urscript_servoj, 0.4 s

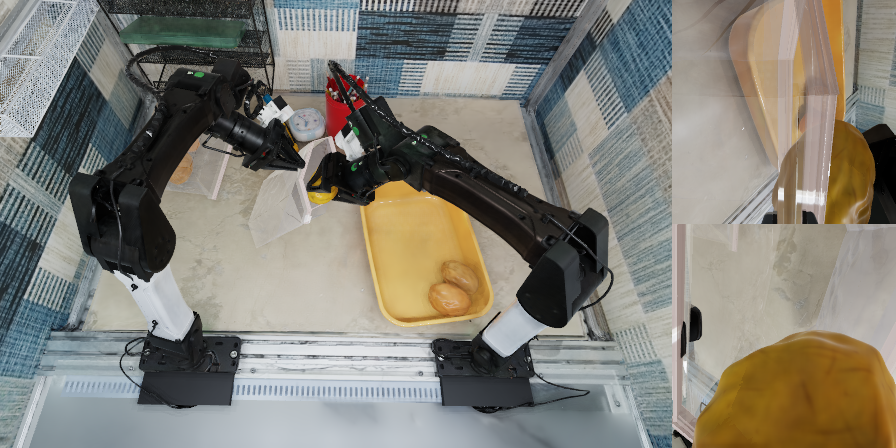R joints 42 97 87 -45 -24 48, 280 34 217, 12 65 -75, 7 -76 -65, 60. L joints -14 105 100 -75 51 -9, 329 92 236, -9 -78 -62, -11 -61 78, 9. Camera -108 20 832, 46 -1 -89, 1 -100 2
servoj([0.7247, 1.6852, 1.5152, -0.7830, -0.4124, 0.8349]) # right
rq_move(92) # right
servoj([-0.2369, 1.8391, 1.7413, -1.3140, 0.8867, -0.1518]) # left
rq_move(231) # left

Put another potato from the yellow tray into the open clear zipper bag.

servoj([0.7227, 1.6803, 1.5084, -0.7371, -0.4226, 0.8341]) # right
rq_move(50) # right
servoj([-0.2369, 1.8392, 1.7407, -1.3143, 0.8850, -0.1519]) # left
rq_move(255) # left
